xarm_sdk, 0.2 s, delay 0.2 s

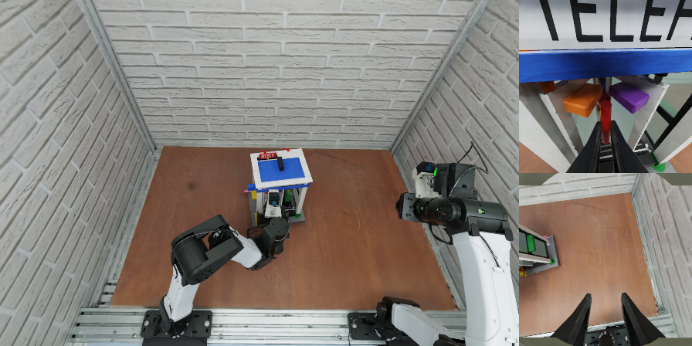R 247 -340 292, 56 -8 -83, -15 -99 0, 40. L 363 24 141, 100 1 -9, 1 -100 -1, 11. Camera -121 68 897, 62 0 -78, 1 -100 1
right.set_servo_cartesian([246.7, -340.0, 292.4, -180.0, -34.3, -8.5])
right.set_gripper_position(381)
left.set_servo_cartesian([363.5, 23.6, 141.4, -176.7, -85.0, -2.7])
left.set_gripper_position(102)

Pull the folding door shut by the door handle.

right.set_servo_cartesian([246.8, -340.1, 292.4, -180.0, -34.4, -8.5])
right.set_gripper_position(384)
left.set_servo_cartesian([354.4, 12.2, 136.5, -178.1, -84.2, -2.8])
left.set_gripper_position(0)
